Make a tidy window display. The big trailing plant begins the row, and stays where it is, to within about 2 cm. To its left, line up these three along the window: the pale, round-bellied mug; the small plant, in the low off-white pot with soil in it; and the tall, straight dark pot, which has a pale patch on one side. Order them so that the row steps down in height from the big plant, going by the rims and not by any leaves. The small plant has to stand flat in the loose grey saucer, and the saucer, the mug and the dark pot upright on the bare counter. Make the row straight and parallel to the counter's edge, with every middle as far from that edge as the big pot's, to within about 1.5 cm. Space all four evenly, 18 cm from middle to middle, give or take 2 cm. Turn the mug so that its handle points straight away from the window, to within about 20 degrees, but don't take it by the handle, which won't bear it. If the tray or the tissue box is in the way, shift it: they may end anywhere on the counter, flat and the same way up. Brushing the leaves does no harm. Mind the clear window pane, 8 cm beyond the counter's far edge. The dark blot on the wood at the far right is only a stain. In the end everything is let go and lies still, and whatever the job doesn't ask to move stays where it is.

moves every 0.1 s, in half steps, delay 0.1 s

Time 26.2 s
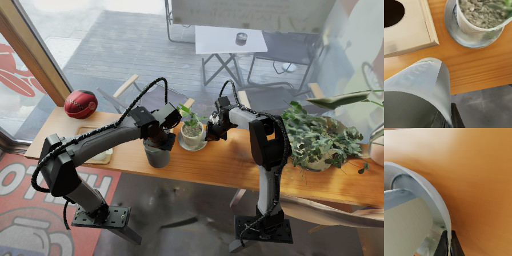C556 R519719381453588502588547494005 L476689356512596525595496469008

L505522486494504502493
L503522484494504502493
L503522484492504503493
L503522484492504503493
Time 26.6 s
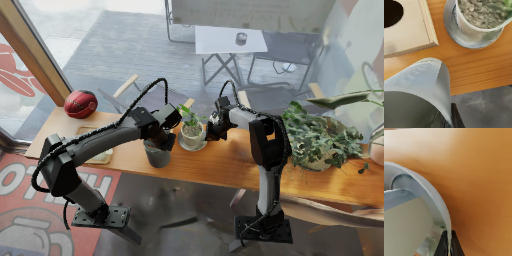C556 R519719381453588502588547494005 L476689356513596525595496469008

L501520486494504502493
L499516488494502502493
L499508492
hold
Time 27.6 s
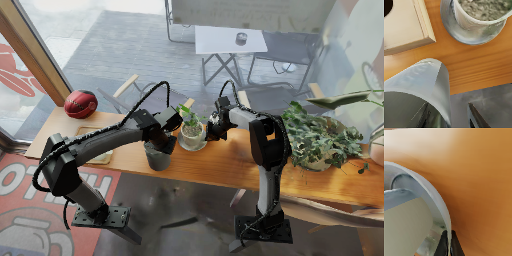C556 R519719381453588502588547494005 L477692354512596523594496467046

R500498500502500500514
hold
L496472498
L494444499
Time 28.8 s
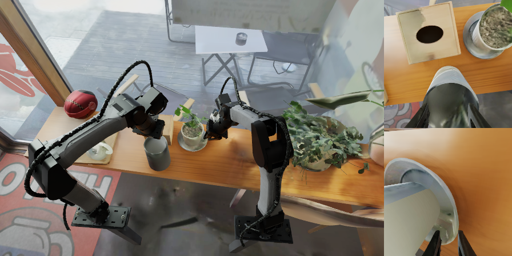C556 R519714380453588501588547492022 L465676363510594533597498475047

R522440494 L428502524509490507500
R528424494 L410502533513486507500
R524434496 L432498528510490505500
R499434486508488499500 L436498523512492505500
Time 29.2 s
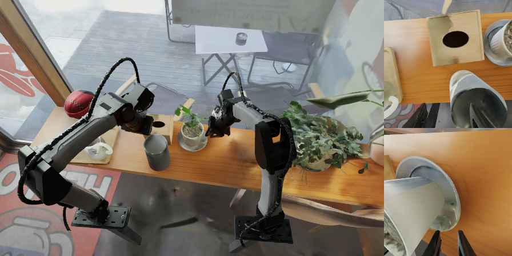C556 R520709380454589501588546492022 L455676367506593537598501481051

R478436474512480495500 L432502522512492505500
R461428467515474493500 L414504523514488505500
R468438473514478495500 L433502520512490505500
R464440473518476495500 L437502515514492505500
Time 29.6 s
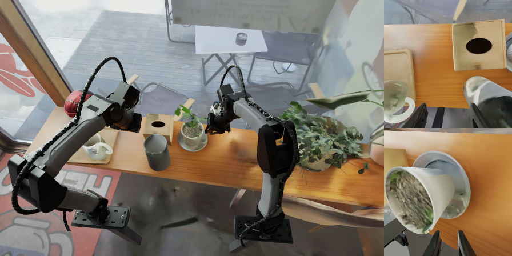C556 R519700379454589503589546499022 L444675370502591542599504487051

R461444471517476493500 L431506516514492505500
R453440468521472490500 L411510513514488505500
R462448477518478495500 L433506514512492503500
R460448475520478494530 L441506509514494503500
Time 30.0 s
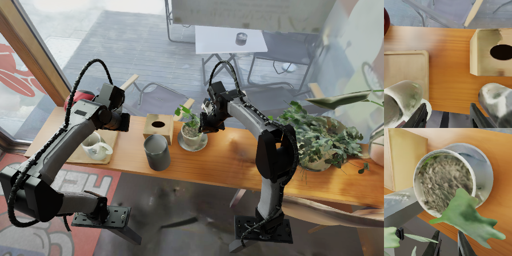C556 R512693375456590504589543513022 L432675372497588548600507494051

R460450473519478492530 L436510505514494503500
R449444470523474492516 L418516501516488503500
R460452475520478494500 L440510505514492501500
R458454473520478494500 L448510502514496499500
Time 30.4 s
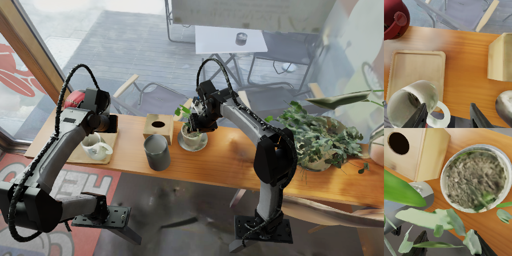C556 R502686370458590507587539530051 L418677372490584553599510503051

R456458474521478492500 L442514501516496499500
R443454471523474492500 L423520492518492499500
R456464476520478494500 L448512496514496501500
R454472476520478494500 L454510498516498501500
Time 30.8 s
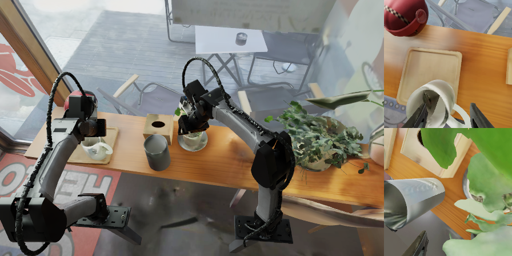C556 R495681366459591510585534541052 L408679370485581557599511510051

R452482474519478490500 L450514498518498501500
R437478471523476490500 L433522486518494501500
R423486466525470490500 L439518489518494501500
R423504466523470488500 L455510496518500501500
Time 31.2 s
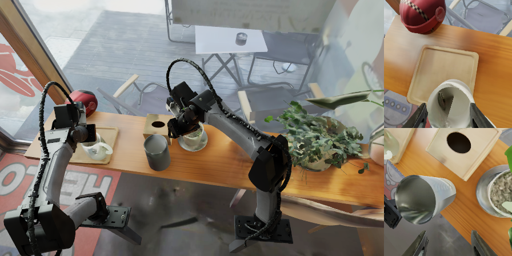C556 R484674359458590514578527557052 L396682366479577561598512519051

R427518472521472486500 L466510501516502501500
R432524478523474488500 L482506505512504499500
R436522481523476490500 L495502508510506499500
R445518487521480492500 L505500512508508499500
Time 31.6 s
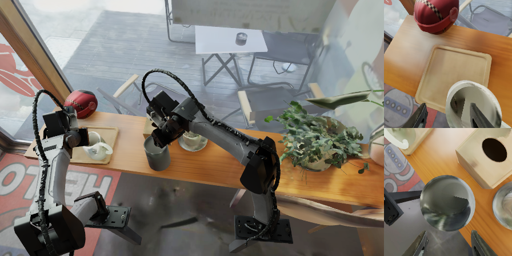C556 R472676352460590516569518571052 L390683364477574564597512522051

R449514494520484494500 L503502508506506498500
R458510501518488497500 L502504506506504498500
R464510505516490499500 L502506506
R468512505514490499500 L502504504
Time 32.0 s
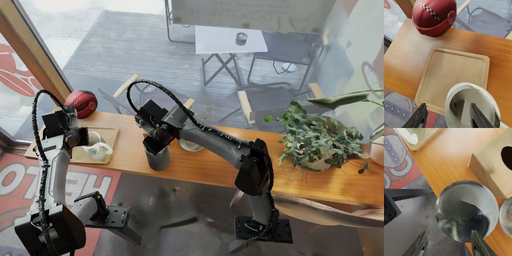C556 R466678348462591519562510577052 L390683365478573565597511520051

R468512505512492499500 L500500504
R470514504510492499500
R470514502510492499500
R470510504510492499500
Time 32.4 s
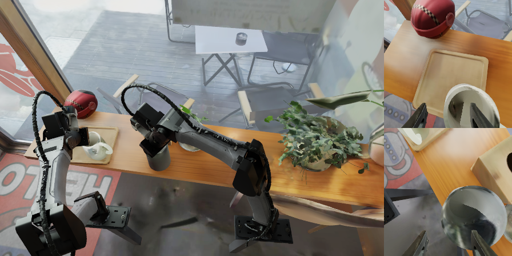C556 R464679347462590520560507580052 L390683366479572567598510519052

R470510502510492499500
R474508504508494501500
R482508505508496501500
R485508509506498501500
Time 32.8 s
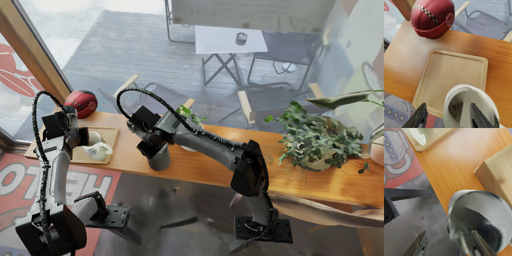C556 R461679346462590521557505582052 L390683366479571567598510519052

R489508509
R491510507
R491510507
R490510505
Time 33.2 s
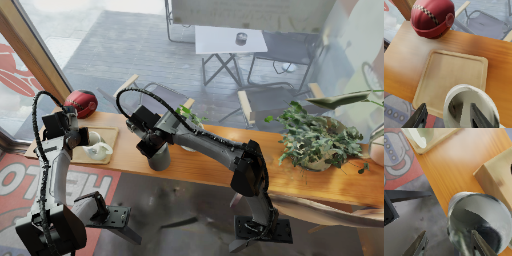C556 R460679347461589522557505582052 L390683366479571567598510519052

R494512502
R496508500
hold
hold
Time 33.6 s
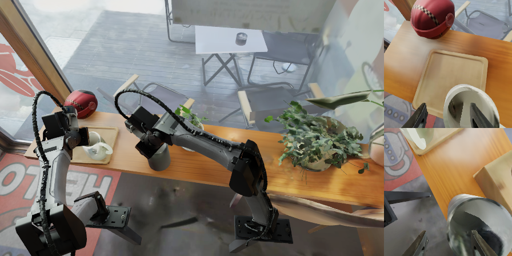C556 R459680348461589523556503582052 L390683366479571567598510519052

hold
R500518498 L498518498
R498536498 L496536496
R498550496 L494546497
R498546498 L492542501
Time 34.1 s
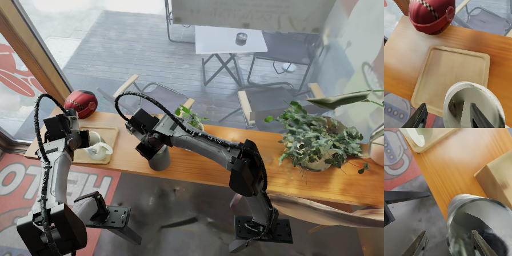C556 R459684347462590523556503583052 L390688364479573565598510520052

R494534500 L493528509506502501500
R492524503 L493520513508502503500
R492508503502500506500 L497512512506502501500
R494496502 L500510506
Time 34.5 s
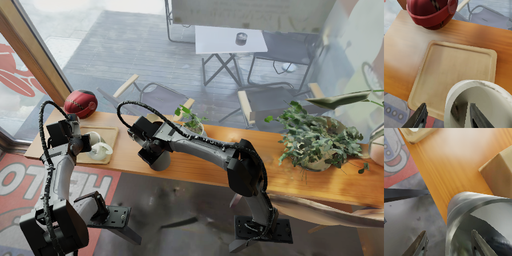C556 R459692347463590522556503583052 L389693364478572566597511521052

R496490502 L502510502
R500492500 L504510500
R502494498500500502460 L504510500496502498460
R502494498500500500460 L504510500496502498460
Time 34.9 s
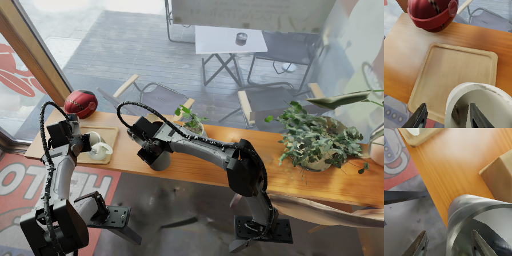C556 R459692347462589523556503583042 L389693365478571567597511521042

R502494498500500500467 L502510500498502498467
R505496494498500500487 L500508498496500500482
R505496494498500500490 L500508498496500500483
R505496494498500500490 L500508498498500500483
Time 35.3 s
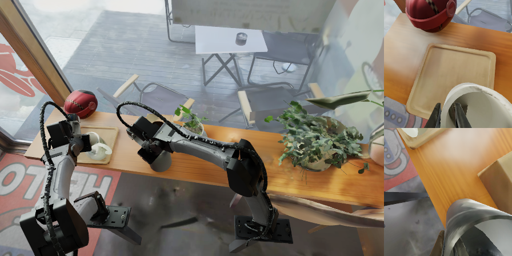C556 R458692348461589524556502583011 L389693365479571568598510520018

R506498496498502498490 L500504498
R506498496 L500504498
R506496496 L500506498
R506496496 L500506498
R506498496 L500504498
R504498496 L500504498
